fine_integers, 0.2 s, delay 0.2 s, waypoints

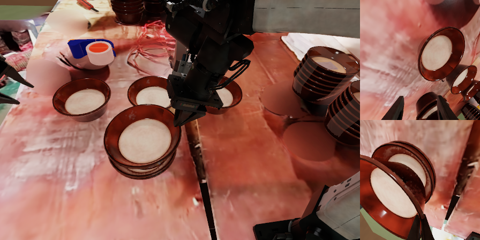R 230 -64 152, -9 35 -93, 5 -93 -36, 2. L 341 283 154, 29 -33 -90, 64 -63 44, 43. Camera -16 -14 465, 62 -13 -78, -13 -99 7
22950,-6408,15150,-27750,-983,1059,250,34084,28275,15373,24954,10291,2017,4328

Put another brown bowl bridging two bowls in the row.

23313,-5511,17005,-27083,-1292,606,0,34068,28274,15341,24955,10339,1981,4356
